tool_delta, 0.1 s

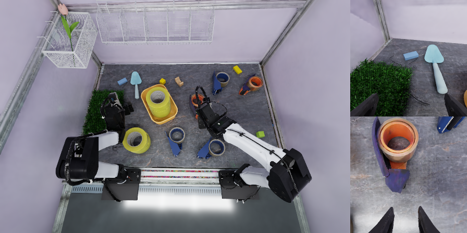R 142 757 296, -1 84 54, 99 -5 10, 32. L -335 746 400, -22 31 93, 97 3 22, 92. Camera 851, -3 93 38, 100 3 0

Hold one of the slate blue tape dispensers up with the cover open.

R479467484499480501499
